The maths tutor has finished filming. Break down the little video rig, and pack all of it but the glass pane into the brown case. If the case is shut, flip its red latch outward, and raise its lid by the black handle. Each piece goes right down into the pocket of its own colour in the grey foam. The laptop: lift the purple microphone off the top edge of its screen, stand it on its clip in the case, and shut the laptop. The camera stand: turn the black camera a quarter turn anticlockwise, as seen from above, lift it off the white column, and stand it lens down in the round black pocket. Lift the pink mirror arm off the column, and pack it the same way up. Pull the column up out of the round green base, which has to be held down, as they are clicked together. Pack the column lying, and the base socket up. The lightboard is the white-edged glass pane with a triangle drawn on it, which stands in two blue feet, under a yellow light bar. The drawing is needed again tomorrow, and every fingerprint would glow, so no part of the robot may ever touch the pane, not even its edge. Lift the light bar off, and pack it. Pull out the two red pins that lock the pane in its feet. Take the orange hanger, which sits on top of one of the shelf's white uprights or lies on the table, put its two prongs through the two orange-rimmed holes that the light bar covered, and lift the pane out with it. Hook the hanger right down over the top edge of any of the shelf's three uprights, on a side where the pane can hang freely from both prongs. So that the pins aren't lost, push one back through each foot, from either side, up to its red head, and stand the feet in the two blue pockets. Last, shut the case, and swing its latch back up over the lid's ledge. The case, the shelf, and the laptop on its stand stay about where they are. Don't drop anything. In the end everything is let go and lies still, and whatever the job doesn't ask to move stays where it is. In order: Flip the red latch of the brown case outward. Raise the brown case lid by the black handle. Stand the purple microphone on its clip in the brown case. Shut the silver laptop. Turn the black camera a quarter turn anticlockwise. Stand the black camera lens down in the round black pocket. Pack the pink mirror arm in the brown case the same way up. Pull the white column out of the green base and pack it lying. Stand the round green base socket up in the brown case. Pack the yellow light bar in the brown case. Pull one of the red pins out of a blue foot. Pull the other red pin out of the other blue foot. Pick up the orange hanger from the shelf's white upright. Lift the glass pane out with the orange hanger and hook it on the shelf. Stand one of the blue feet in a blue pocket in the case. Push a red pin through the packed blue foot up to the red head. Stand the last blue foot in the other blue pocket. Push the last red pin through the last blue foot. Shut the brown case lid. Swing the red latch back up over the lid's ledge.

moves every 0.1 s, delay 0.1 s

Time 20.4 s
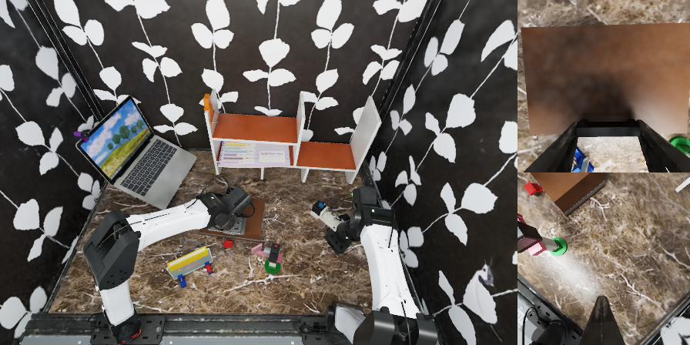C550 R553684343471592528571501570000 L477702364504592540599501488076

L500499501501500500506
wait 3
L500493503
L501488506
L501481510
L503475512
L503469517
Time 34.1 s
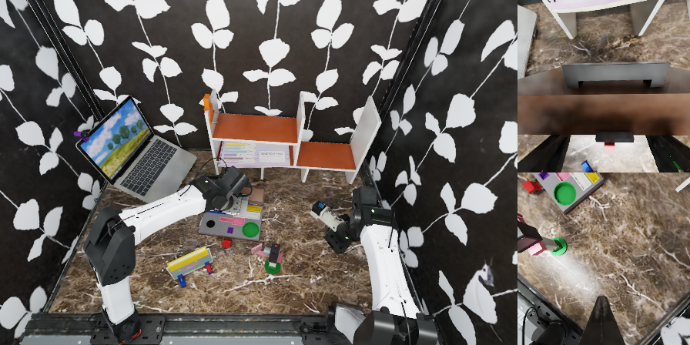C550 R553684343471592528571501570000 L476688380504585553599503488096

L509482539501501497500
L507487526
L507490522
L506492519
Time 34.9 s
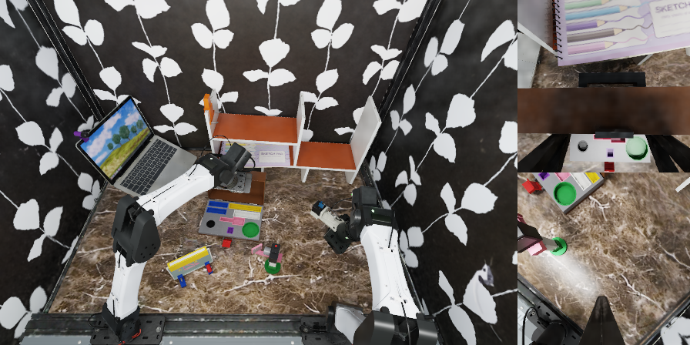C550 R553684343471592528571501570000 L478684398504584554599503488096

L505493511
L505494510500500497500
L505494510
L506494511501500497500
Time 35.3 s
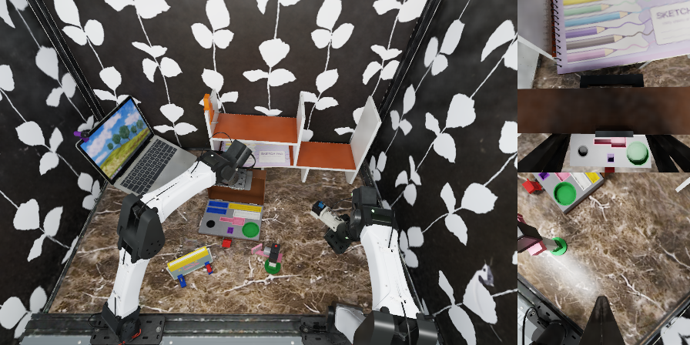C550 R553684343471592528571501570000 L479684401504584554599503488096

L506494511501501497500
L505494508501501497500
L505493506501501497500
L504493504501501496500
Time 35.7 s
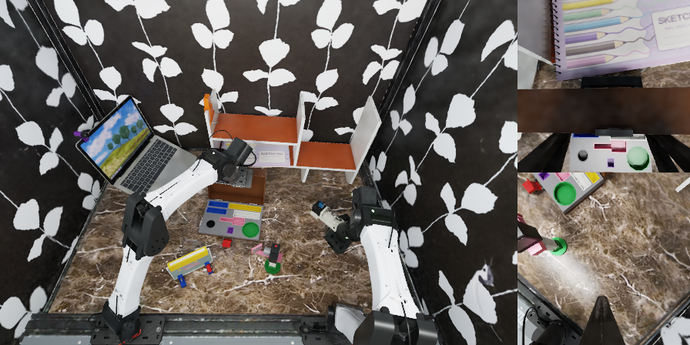C550 R553684343471592528571501570000 L479685403503584554599503488096

L504493503501500496500
L504493503501500496500
L505493503501500497500
L505493503501500497500
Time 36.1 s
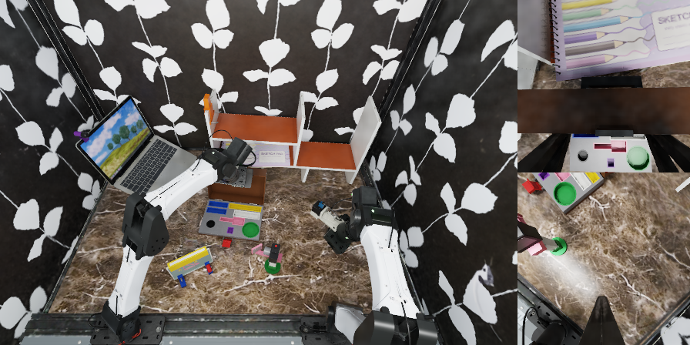C550 R553684343471592528571501570000 L479685403504585553599503488096

L504493503501500497500
L504494502501500497500
L503495502
L503495502
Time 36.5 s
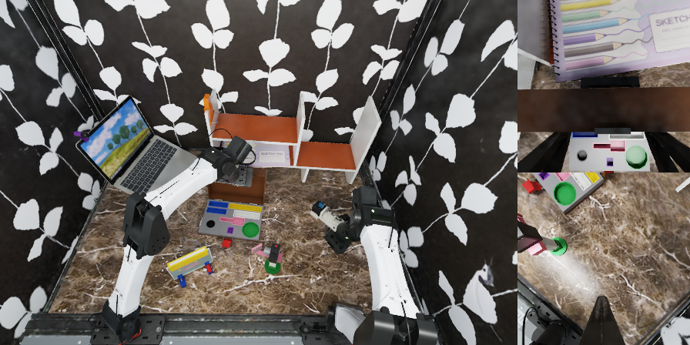C550 R553684343471592528571501570000 L480684404505585553599502488096

L502497502
L501498502
hold
hold
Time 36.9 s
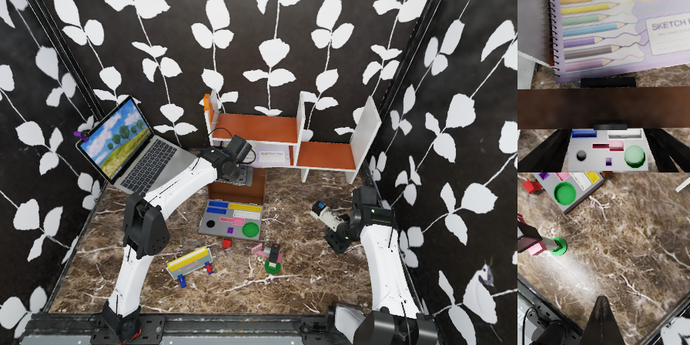C550 R553684343471592528571501570000 L480683404506584553599501488096

L503482491505500498500
L505464481509500495500
L494454477515501493500
L482446475519502491500
L467459480519502493500
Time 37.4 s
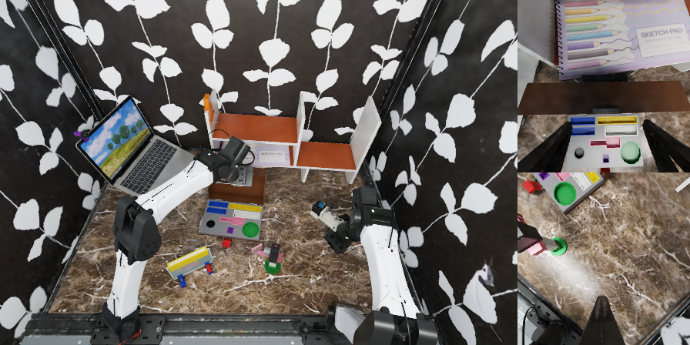C550 R553684343471592528571501570000 L480677400511580559599496487096

L461475488517501495500
L458492494514501498500
L458501494512501499500
L459501491511503499500
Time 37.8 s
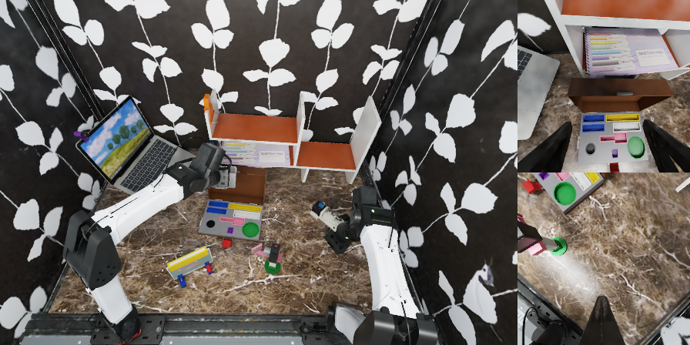C550 R553684343471592528571501570000 L467669395515568571599491488096

L460497489511504498500
L461494490512505497500
L461495490512505497500
L464498490511506498500
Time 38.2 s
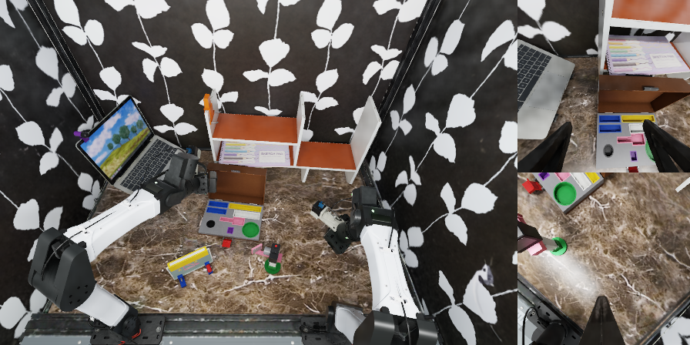C550 R553684343471592528571501570000 L450670393517559579599488488096

L464499490510506498460
L465499489511507498460
L466499489510507499460
L467498489511507499477
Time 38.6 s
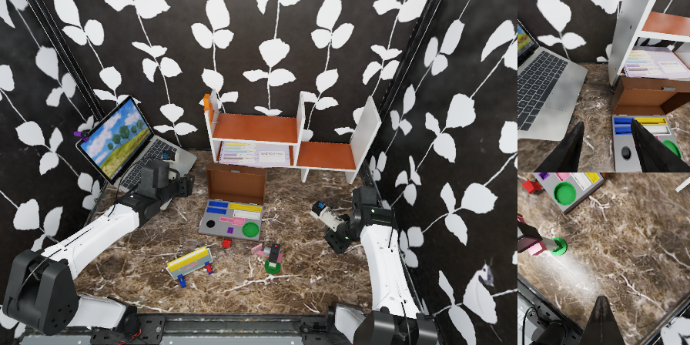C550 R553684343471592528571501570000 L436670391518551584598486488058

L468498490511508498489
L469500490511508498500
L469499491511507499500
L470498491511507499500
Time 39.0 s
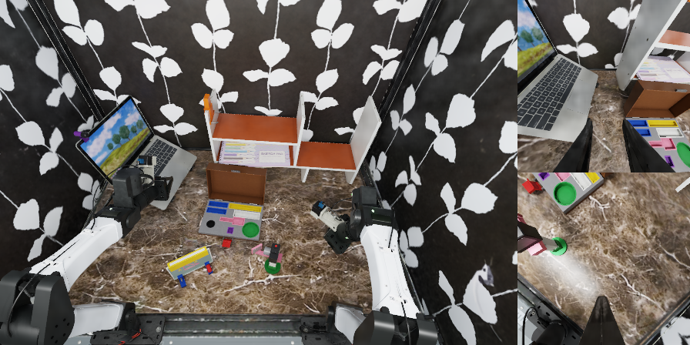C550 R553684343471592528571501570000 L421669390519542589598484487042

L470497491512507499500
L469497492512507499500
L470497493512507499500
L471497494512507499500
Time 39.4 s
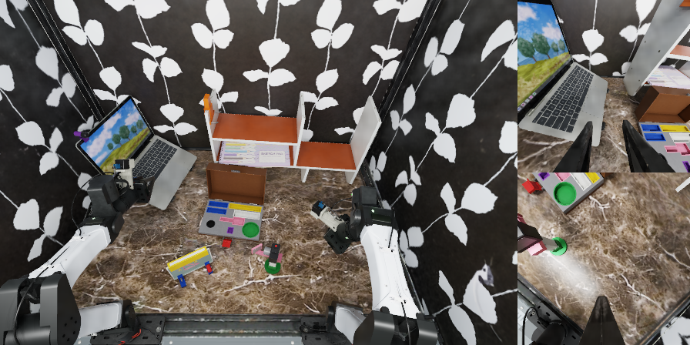C550 R553684343471592528571501570000 L406668389518531593598482487042

L486500494508508500500
L486506495506507500500
L482507496506506499500
L471510496507504498500
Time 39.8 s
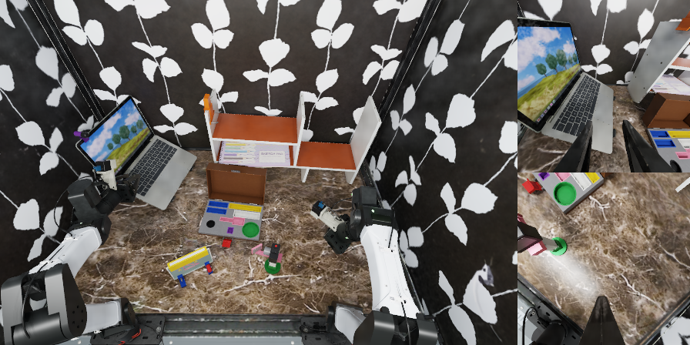C550 R553684343471592528571501570000 L395665390519521596597482484042

L480511496504503499500
L484510497504504498500
L482509498504503497500
L471513499504501496500
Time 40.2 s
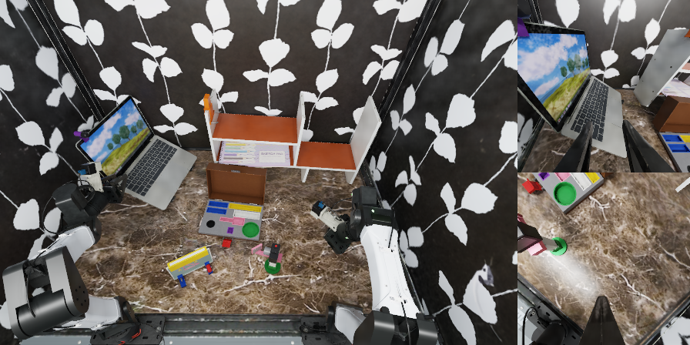C550 R553684343471592528571501570000 L384666390518515597597481485042

L479511498503501497500
L481503502506503497500
L478496506509504498500
L472496509510503497500
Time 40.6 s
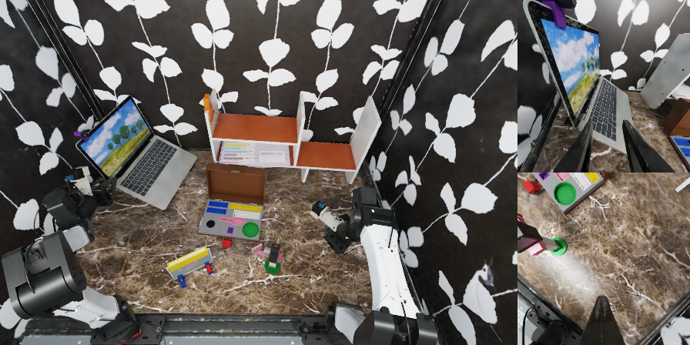C550 R553684343471592528571501570000 L374671391515511598597478488042

L479496506508502498500
L487496506507503498500
L491496507506504499500
L490500508505503498500
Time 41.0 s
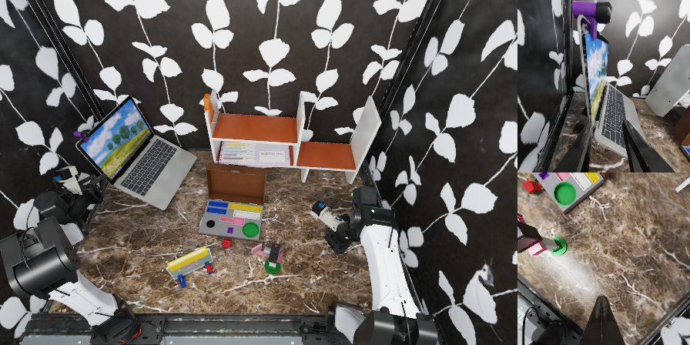C550 R553684343471592528571501570000 L364670394514503599596476487042

L491505506503502498500
L494505504502502498500
L496504503502502498500
L496503503
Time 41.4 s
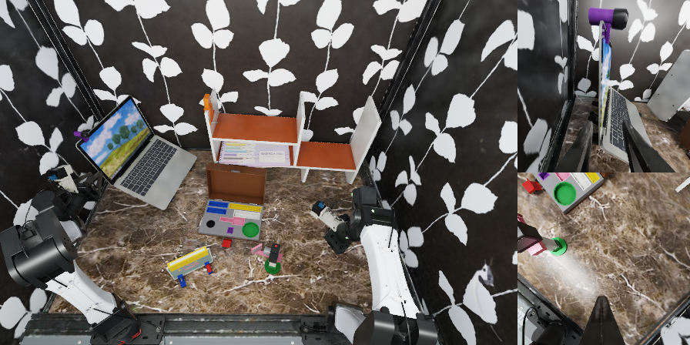C550 R553684343471592528571501570000 L360671397514498599596475486042

L497505503
L497506503500502498500
L497507502
L499508501
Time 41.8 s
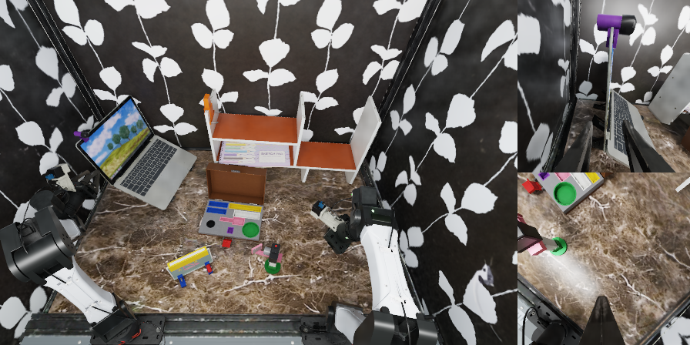C550 R553684343471592528571501570000 L357671398514496599596475485042

L501507500
L503506499
L504506499
L504507499
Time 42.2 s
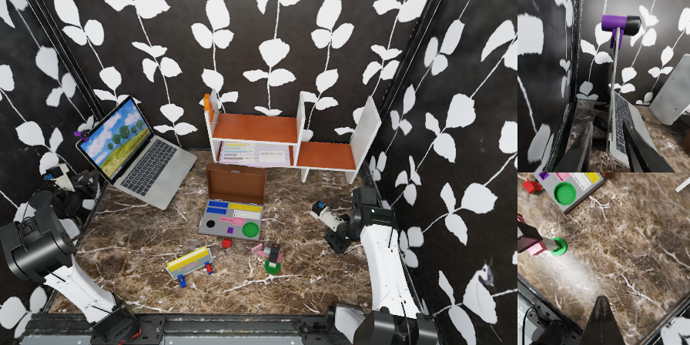C550 R553684343471592528571501570000 L356671399514495599595474485042

L504507499
L503507499
L502506499
L502506499
L501505499
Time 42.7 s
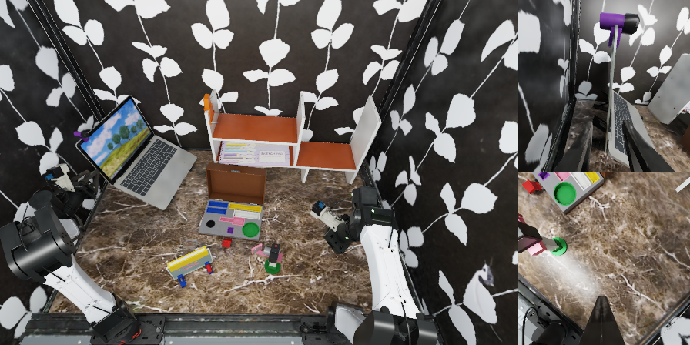C550 R553684343471592528571501570000 L357671399516495599595474484042

L501505499
L501505499
L501504499
L501504499
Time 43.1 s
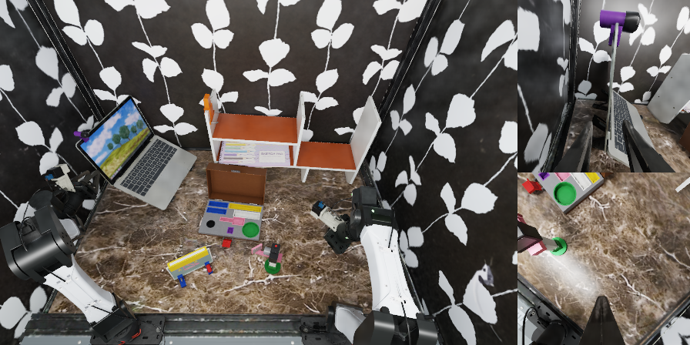C550 R553684343471592528571501570000 L357671398516496599595473484042

L500502499
hold
hold
hold
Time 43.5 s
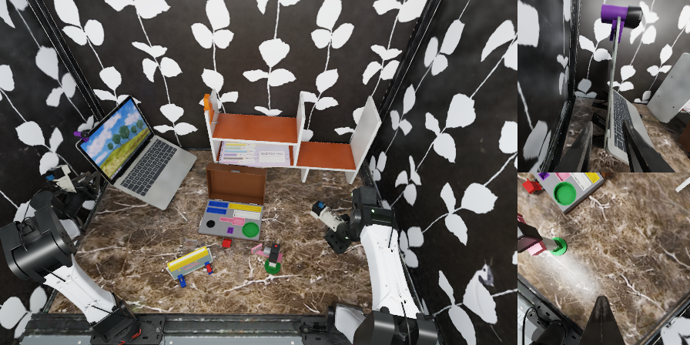C550 R553685343471592528571501570000 L357672398516497599595472484042

L502497508503506503500
L503494516504512505500
L503492516505511505500
L505486516505509505500
L508485514505506505500
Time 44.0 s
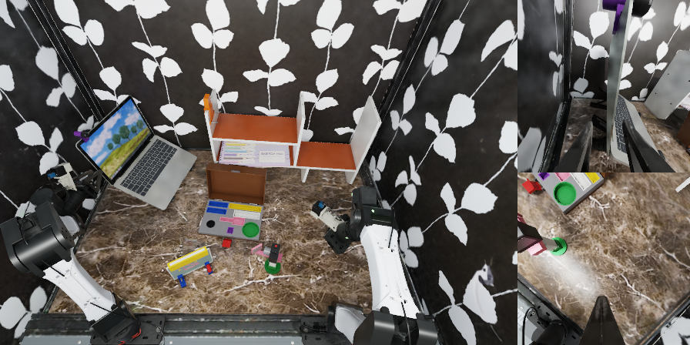C550 R553685343471592528571501570000 L357674402523497597593473477042

L506486516504505504500
L507489516504504503500
L506491514503504503500
L505492513502503503500
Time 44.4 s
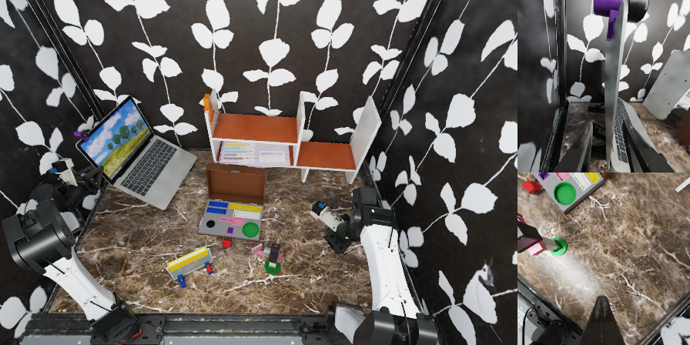C550 R553685343471592528571501570000 L358672405527495596593476472042

L504492510502502503500
L504492511502502502500
L504493512502501502500
L503493512
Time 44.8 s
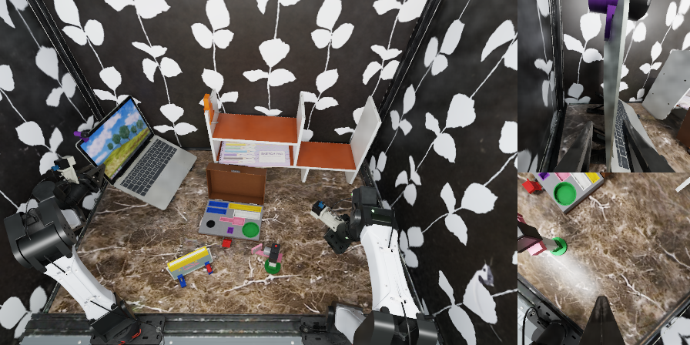C550 R553685343471592528571501570000 L359672407529495596593477470042

L502494509
L501494506
L500494506
L500493505
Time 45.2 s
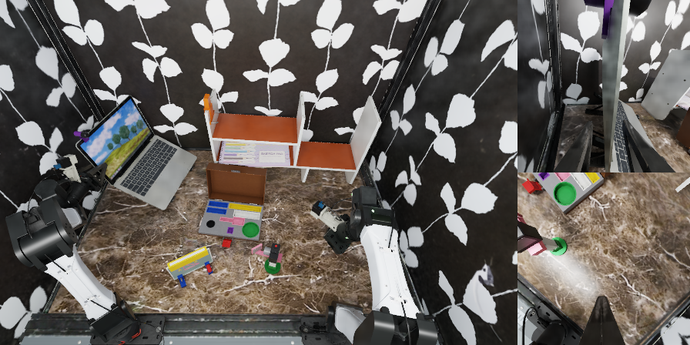C550 R553685343471592528571501570000 L360672408530495595592476470042

L500493506
L500494505
L500496503
hold
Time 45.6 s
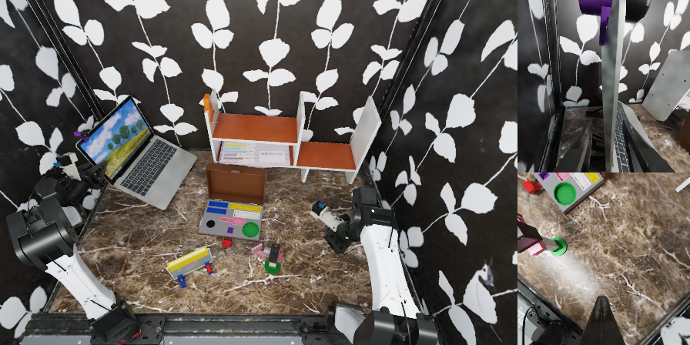C550 R553685343471592528571501570000 L360670409530494595593478469042

hold
hold
L501500500500498500500
L502500499499496501500
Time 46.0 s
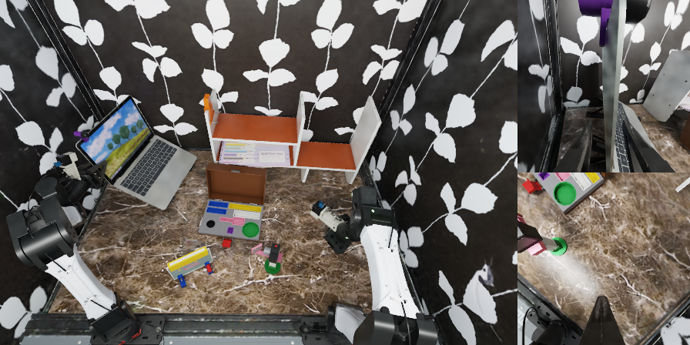C550 R553685343471592528571501570000 L360670410530494595593479470042

L502500499499497501460
L502500498499498500460
L501497496500499500473
L502496496500499500493
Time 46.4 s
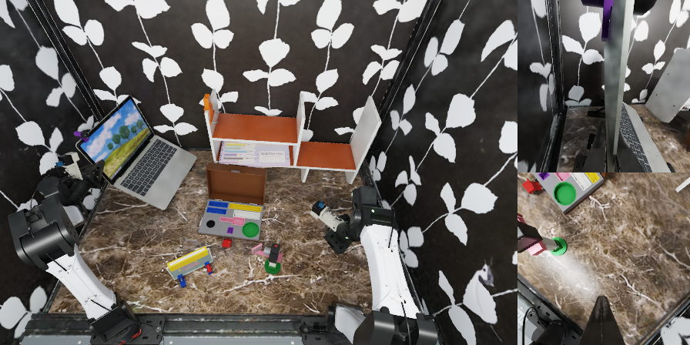C550 R553685343471592528571501570000 L360671411527495596594479472006

L501497495
L501497496
L501497497
L501497498
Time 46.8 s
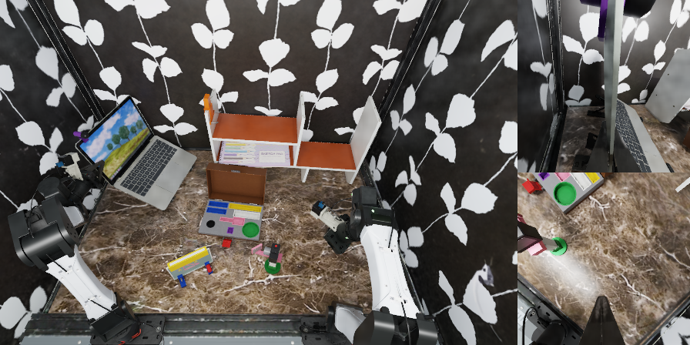C550 R553685343471592528571501570000 L360671410527495596594478473004

L501497498
L500497499
L501497499
L501497500
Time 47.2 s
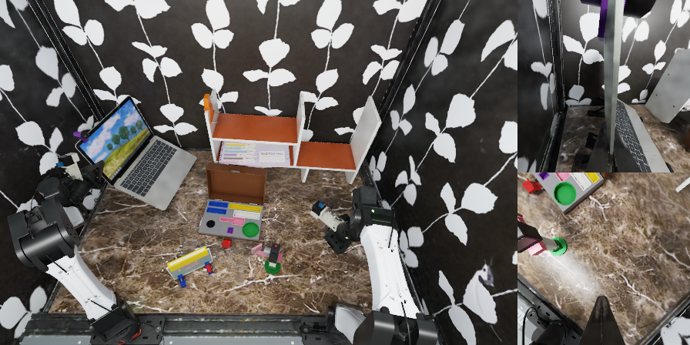C550 R553685343471592528571501570000 L360671410526495596594478473004

L501498500
L501498500
L500498500
L500498500
L500498500
L500498500
L500498500
L500498500
L500498500
L500498500
L500498500
hold
L501498500
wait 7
L503498499503500506497
L506497498504500512497
L510497497505500516497
L512497496506500519497
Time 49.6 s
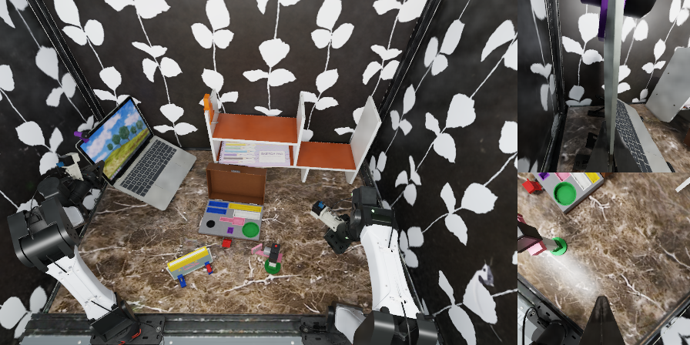C550 R553685343471592528571501570000 L361670409526495596595482473004

L514498496506499520497
L515499496507499520497
L515500496507499521497
L516501497507500522497
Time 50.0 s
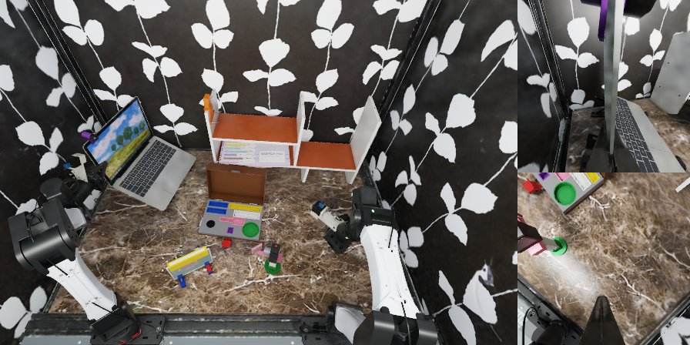C550 R553685343471592528571501570000 L365670408527495596596498473004

L517502497507500523497
L517503496508500523497
L518504495508500524497
L518505495508500524497
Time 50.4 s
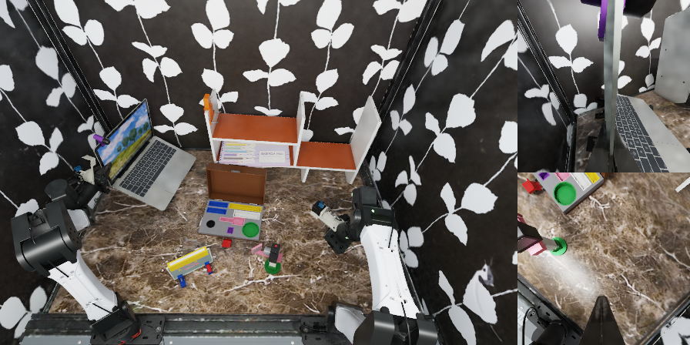C550 R553685343471592528571501570000 L369670407528495596595518473004

L518506496508499524497
L518507496508500525497
L518509496508500525497
L518510496508499525497
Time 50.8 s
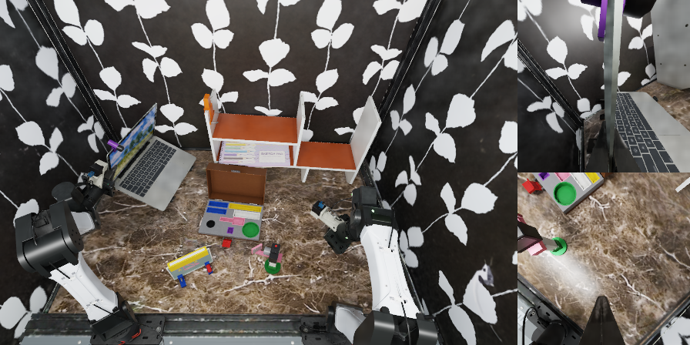C550 R553685343471592528571501570000 L375672405530496595588540474004

L517511496508499524497
L516512496507499524497
L515512497507499524497
L515513497507499523497
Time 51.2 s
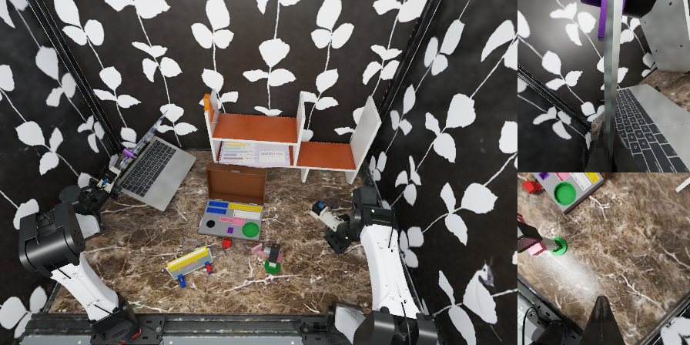C550 R553685343471592528571501570000 L379674404531496595577559477004

L513514497507499523497
L512515497507500522497
L511515498507500521497
L510516498506500520497
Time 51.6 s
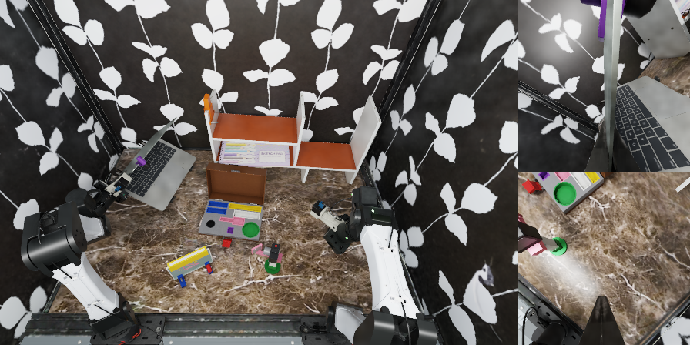C550 R553685343471592528571501570000 L383677403532497595564575481004

L507514500505500515497
L506515500504499514497
L505516500504499513497
L505516500504499512497
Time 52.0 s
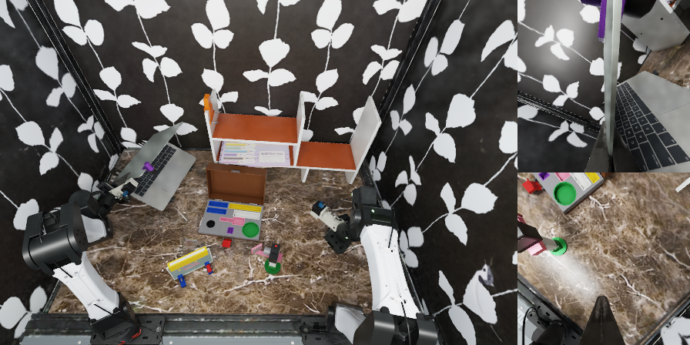C550 R553685343471592528571501570000 L386679402533498594552584484004

L504517500504499512497
L504517500504499513497
L504515500504499511497
L503512501503499508497
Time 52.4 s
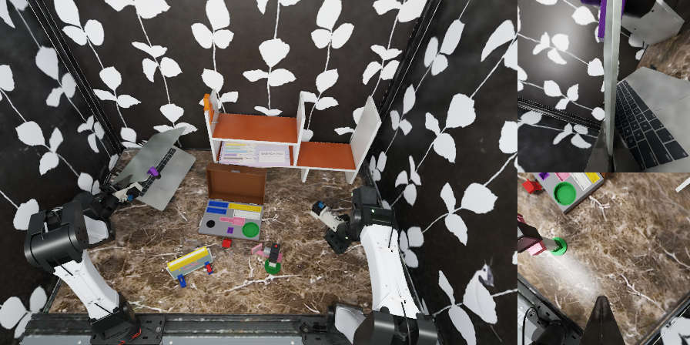C550 R553685343471592528571501570000 L387682402533499594544589486004

L502509501502499505497
L501508501502499504497
L501508501502499503497
L501508501501499503497
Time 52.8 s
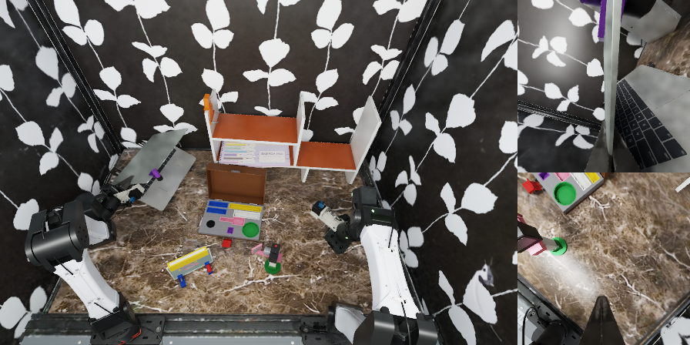C550 R553685343471592528571501570000 L387683402533499594540591487004

L501506501
L501503501
L501502500
hold
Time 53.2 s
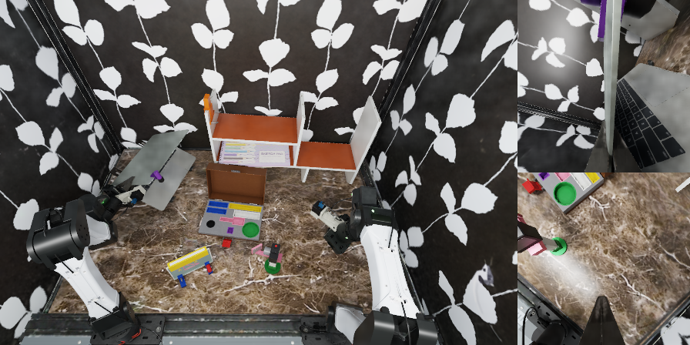C550 R553685343471592528571501570000 L387684402533499595538592488004

hold
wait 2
L500501500500501499531
L500501500500500499531
L500501500499500499524
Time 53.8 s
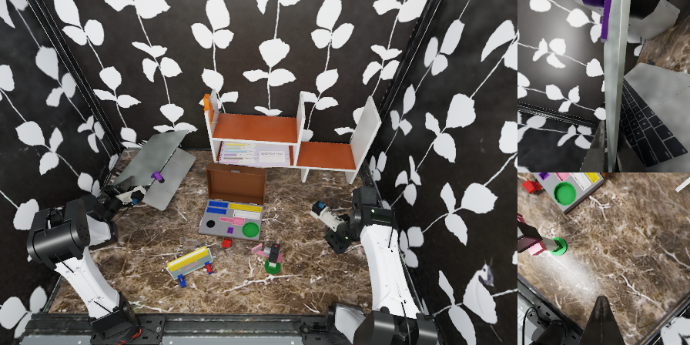C550 R553685343471592528571501570000 L388683402532497595537593490020

L499507501497500497505
L498509501496500497500
L498509501496500497500
L498508501496500497500
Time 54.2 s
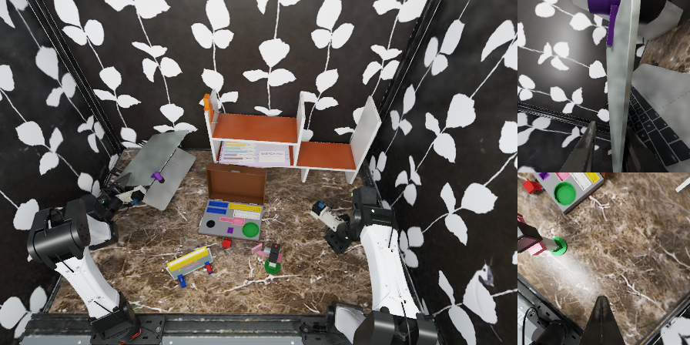C550 R553685343471592528571501570000 L388682402533496594536593492034

L498506500496500497500
L499505500497500498500
L499502500
hold
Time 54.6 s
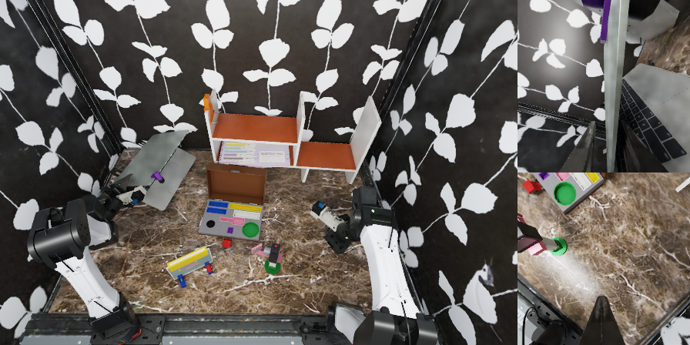C550 R553685343471592528571501570000 L388684402533498594538592489034

hold
hold
L500498500
L500498500
L500498500
L500498500
L500498500
L500498501
L500498500
L500498500
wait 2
L498499490500501499500
L496499479500502497500
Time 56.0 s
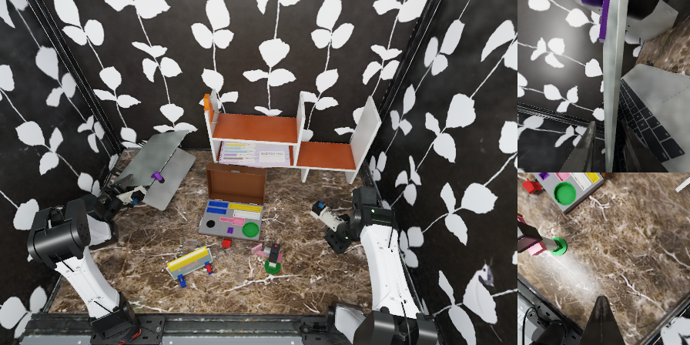C550 R553685343471592528571501570000 L388685402533499594538592488034

L486505470496495496540
L480510465493489496540
L484505475495490497531
L489506480493486498511
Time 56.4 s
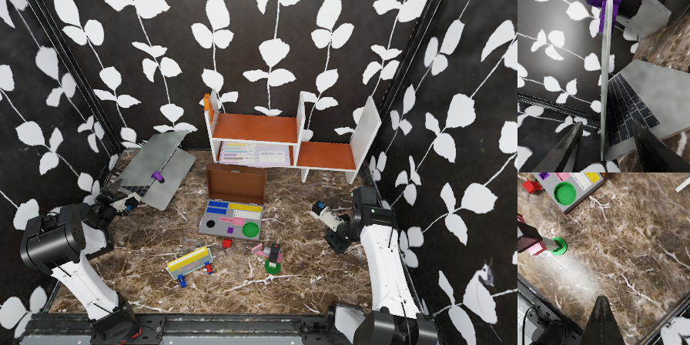C550 R553685343471592528571501570000 L384687394528501596542590486071

L493510482489482498500
L501509480486478499500
L506505482485476502500
L510506482484474503500
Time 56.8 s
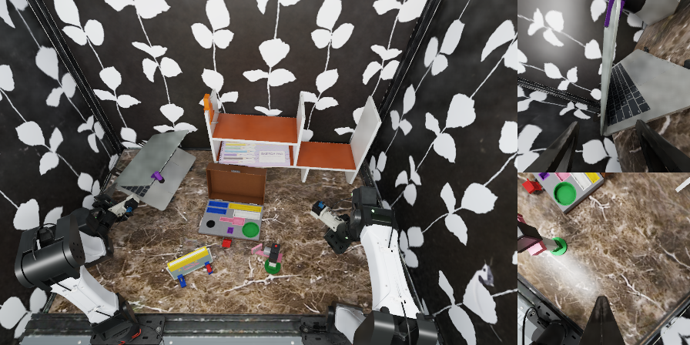C550 R553685343471592528571501570000 L383685388513508599545588487077

L509510480482472503500
L510511476482470503500
L510510474482469504500
L512507473483469504500
